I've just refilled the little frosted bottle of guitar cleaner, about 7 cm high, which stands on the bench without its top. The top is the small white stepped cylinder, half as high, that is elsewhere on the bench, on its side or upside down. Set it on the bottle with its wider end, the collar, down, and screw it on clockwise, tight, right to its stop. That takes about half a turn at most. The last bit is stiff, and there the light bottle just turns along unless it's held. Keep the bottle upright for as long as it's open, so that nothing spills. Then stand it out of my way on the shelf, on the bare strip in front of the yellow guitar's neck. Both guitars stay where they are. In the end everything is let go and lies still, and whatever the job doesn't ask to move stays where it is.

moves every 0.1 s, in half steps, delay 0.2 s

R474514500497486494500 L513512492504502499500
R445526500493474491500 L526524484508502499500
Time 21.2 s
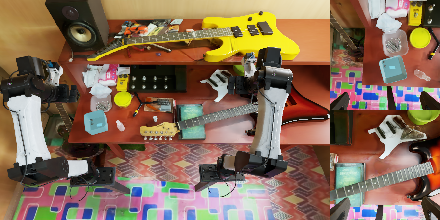C563 R576660362501588548600498502094 L396660352499588547600499504095

R447526497493474491500 L526520482510502499500
R443526496492472487500 L530512482516502500500
R441528496494470485500 L531510488518500501500
R451526495494474487500 L527514490514500500500
R447530495492470487500 L527514490516500500500
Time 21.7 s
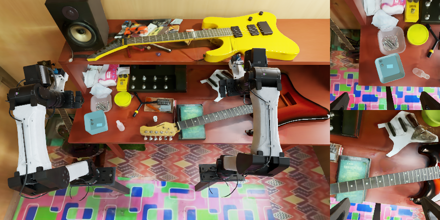C563 R566664362498590544598494517094 L400666349501587549600499501095

R445530498492468485500 L527516490518498499500
R451528499492474487500 L525514490514500498500
R445534498490470485500 L525512490516500498500
R443540498490470483500 L525514492518498499500
R451534499492474487500 L523518491514498500500
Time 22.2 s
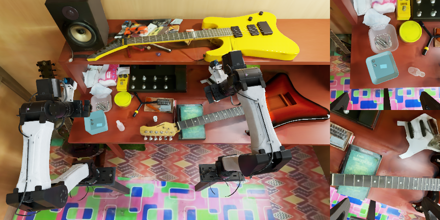C563 R554669362495592539592488538094 L407671345503584555600498497095

R445536500490470485500 L525514488516498498500
R443538500490468483500 L525514490518496497500
R451532499492472485500 L521514493514498498500
R445534498490470485500 L523516491514498498500
R443534498490468485500 L523516493518496499500
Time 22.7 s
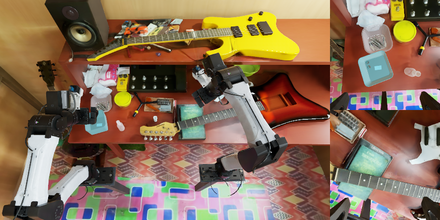C563 R541676362496594533581484557094 L413677341505580560600498494095

R453530497492474487500 L521514493514496500500
R443530498492470487500 L521516491514494498500
R439528501492466485500 L519512493518492497500
R449522499494470487500 L515516494516492498500
R443526500492468487500 L519518491516492498500
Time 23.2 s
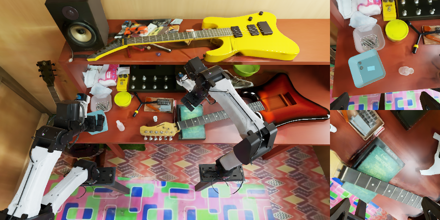C563 R530682362497596526567482572094 L419681337508575566600498490095

R441526498492466485500 L519514491518490497500
R449518499494472487500 L515510494516492498500
R445526496490468485500 L513512492516490496500
R445530496490466483500 L513514494518488495500
R453520497492470487500 L513512494516490498500
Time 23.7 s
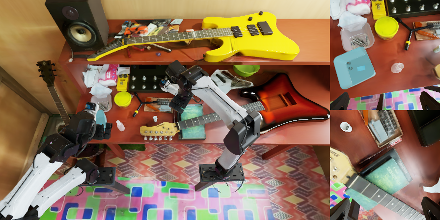C563 R517688362499598522549482585094 L425687333511571570599499486095

R448528489488466484500 L513514494518490497500
R446530488487464482500 L513514494520486495500
R454522490490470485500 L509512495518488495500
R452532487487466482500 L508514497518486495500
R451532485485464480500 L506514501519484493500
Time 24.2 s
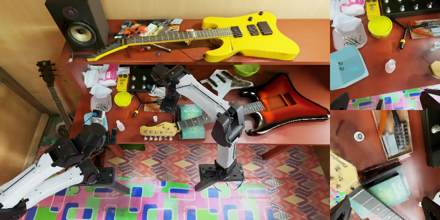C563 R503694364501598518530482594094 L432693330513567573598500482095

R460524490487470482500 L506514501518488495500
R457534482485466480500 L501520508518490495487
R459540480482462476500 L497528519520488495487
R469530482485470480500 L496522517518492495492
R477544481485468478478 L499520518517496493486
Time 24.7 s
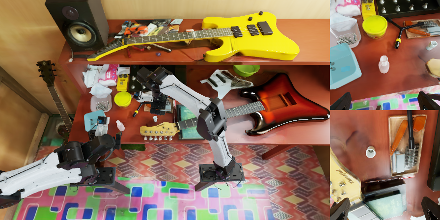C563 R491700364504599514509485598094 L435699328513561578599500483086

R493548479484468476478 L503514522519498493487
R493548483485468478488 L501520520518498495493
R498548484485470480469 L499516520516498500486
R504542483487474482469 L499506518516498498486
R508534485490478483484 L499500518514498498493
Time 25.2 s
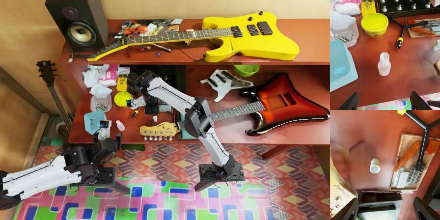C563 R483708364510599511490490599066 L435707330514556582599499484066

R508528485490482487500 L498500514512498498500
R506528485490484487500 L496500515510498501500
R506530485490486487500 L497500510510498501500
R506534485490486487500 L495502511510498501500
R504532485492486487500 L495502511508498501500
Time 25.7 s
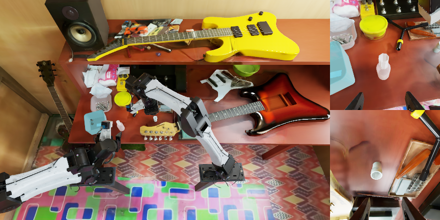C563 R482713364513599509479494598043 L436710332515552584599499483056

R506528487492488489500 L495500509508498501500
R508524487492492489500 L495496509508498499500
R510520486492494489500 L495494507506498499500
R512518484492496489500 L495494505
R512518484492496489500 L495494505
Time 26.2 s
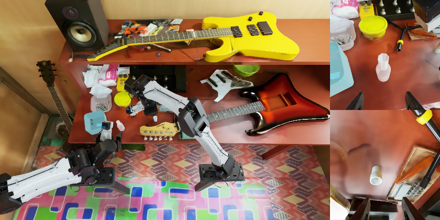C563 R481715364513599509474494596043 L436711333516550585598499482056

R512516484492496489500 L497496505
R514516484492496489500 L494496503
R512514486492498489500 L494496503
R512508488493498491500 L494498503
R511502490495500495500 L496500501
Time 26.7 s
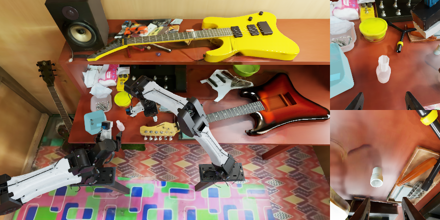C563 R481717363515599508473496596043 L436711333516549586598499482056

R506494497
R502492500
R500492500
R498492502
R498492502
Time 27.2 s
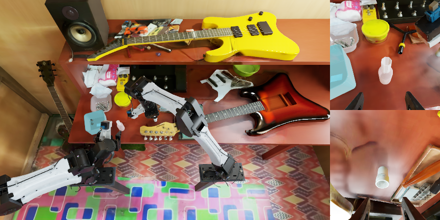C563 R483718362519598505472500596043 L435710334515548586599499484056

R498492502
R498492502
R498492502
R498492502
R498494502
R500506500504500497500
R500520498503500493500
R499532494505500491500
R499546490504500487500
R501556490502502488500
R503558493502502488500
R506562497501502490500
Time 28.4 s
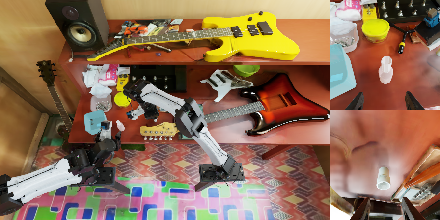C563 R483719361521597508471499596043 L435711334514549586599500484056

R508562499499502490500
R506562499499502492500
R504560499499502494500
R504554499497502494500
R504546499497502494500
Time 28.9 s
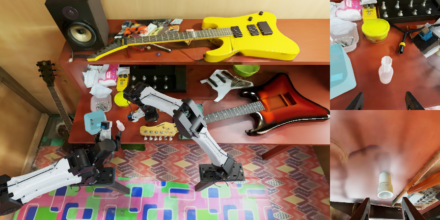C563 R484724361524597509471498596043 L435711333514549586599500484056

R502540500
R504538497497502494500
R506538497497502494495
R506538497497502494495
R506534497497502494494
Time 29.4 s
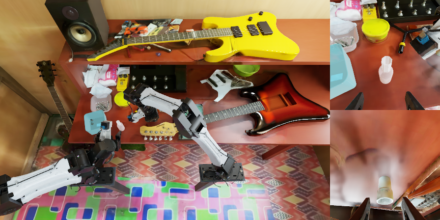C563 R483725361524597509471498596042 L435711333514549586599500484056

R504522497499502496494
R502508500500502498494
R500498500500500500494
R500496500500500500494
R500496500500500500494
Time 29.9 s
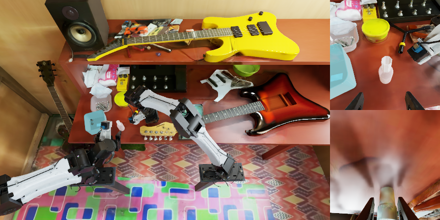C563 R484730360526596508472500596030 L435711333514549586599500484056

R500496500500500500494
R500496500500500500494
R500496500500500500494
R500496500500500500494
R500496500500500500495
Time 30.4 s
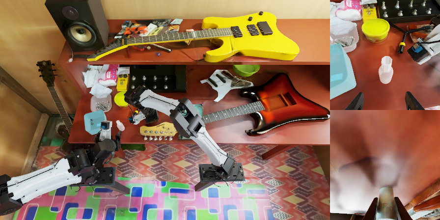C563 R484730360526596508472500596022 L435711333514549586599500484056

R500496500500500500495
R496490501500500502507
R490484501499498504500
R482486503495496521500
R478490501491494536500
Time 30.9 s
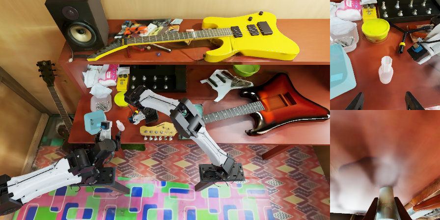C563 R484730361526596508472500596021 L435711333514549586599500484056

R480494499486492544500
R476484501486492555500
R471484506486492559500
R466484505488490560500
R462484503488490560500
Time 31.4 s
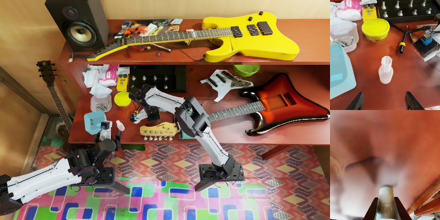C563 R484730360511599502471501596021 L435711333514549586599500484056

R458484504489488562500
R456484504489488564500
R456482502489488564500
R456482502489488566500
R456482502491488566500
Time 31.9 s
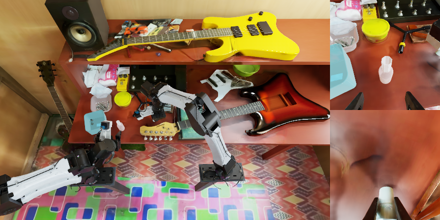C563 R483730360483598493469502595021 L435711333514549586599500484056

R458480500491488566500
R460480500491488564500
R466482501493488562500
R472484500492488558500
R480490501496492543500
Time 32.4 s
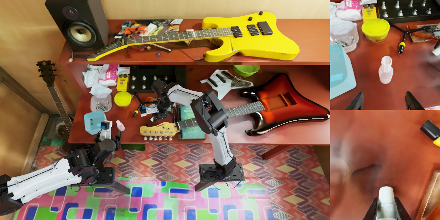C563 R480730360454587483467501594021 L435711333514549586599500484056

R484496500500494528500
R486502498503494520500
R489508495502496514500
R493508495500496512500
R495508495499496508500
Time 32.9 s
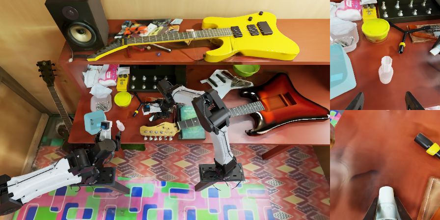C563 R478730361441578480466498594021 L435711333514549586599500484056

R497508496499496506500
R497508496499496506500
R497508496499498506514
R497508496499498506509
R497506494499498506500
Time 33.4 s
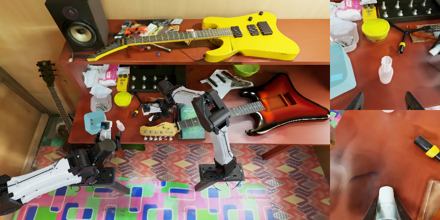C563 R477731361440577480465497594024 L435711333514549586599500484056

R498500498499498506500
R496494501
R498494502
R498496500
R500482500505500489500
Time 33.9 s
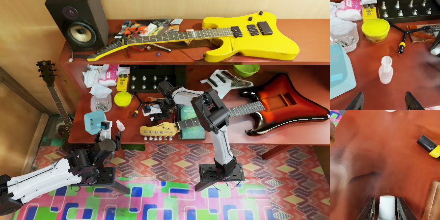C563 R477732360438576479464497593031 L435711333514549586599500484056

R500468500507500479500
R502462502513502466500
R501458504518502459500
R504466497519504451500
R510470499519506447500
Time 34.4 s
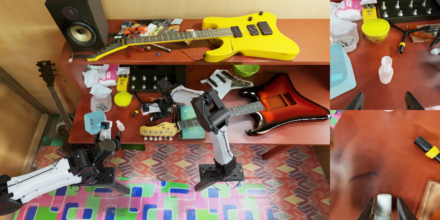C563 R477730361444580481463497593031 L435711333514549586599500484056

R514476502520508445506
R519484503520510443505
R524496501518510439505
R526502498515510437500
R530500498517510437500
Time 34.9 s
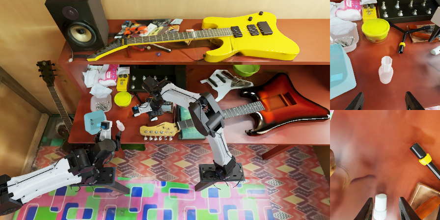C563 R474724361466593491462495592036 L435711333514549586599500484056

R530494498519510437500
R532492497515510451500
R534492499509508466500
R536494499507508477500
R527492502506506483500
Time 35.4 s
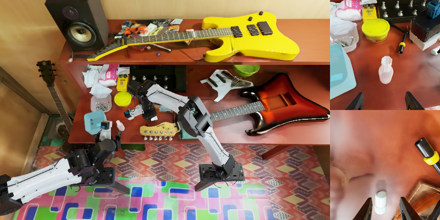C563 R474724360494600500463498593037 L435711333514549586599500484056

R519492505506504487500
R515492506505504489500
R511492505505502493500
R507496503
R504500499
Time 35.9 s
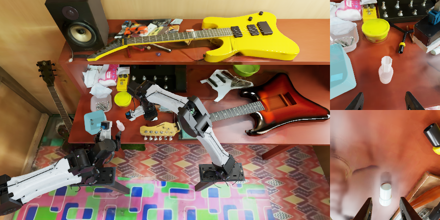C563 R477724360500600501465499594037 L435711333514549586599500484056

hold
hold
hold
hold
R504510499 L504502501500488500500
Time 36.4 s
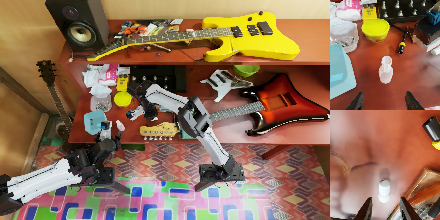C563 R478724361502600503466498594037 L435711333514549586599500484056

R508522499 L510504503500478500500
R510530501 L511504507502466500500
R505526503503500504500 L505498509505458495500
R495512509505500507500 L498488512510464488500
R492506513505502507500 L495488511510462486500
R492504513505500507500 L491492507511462490500
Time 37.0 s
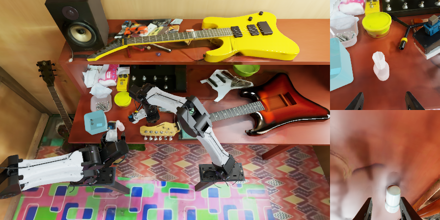C563 R480730359505600500466502594037 L439713333503553585600506494056

R493502511505500507500 L493494505509468495500
R497508508503500506500 L488502504506466499500
R497508508503500506500 L484500502506464499500
R495504509503500506500 L486494502506470499500
R495508509503500506500 L484498500506470501500
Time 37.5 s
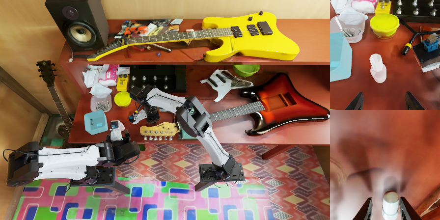C563 R480732359504600501466501594037 L443713335487551585599500514056

R495510509 L480498501507466503500
R495510507 L480500501505472507500
R495506507 L475496497505482507500
R495504507 L467494495505490509500
R497502507 L469492496506494511500
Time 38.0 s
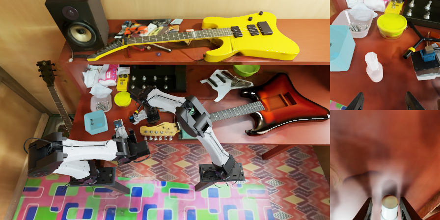C563 R480733360503600501466500594037 L445714336476551582596497529056

R499502504 L473492498504496512500
R499502504 L475494497504498512500
L480496499504500512500
R496498503 L484498498501500508500
L488500498501500506500
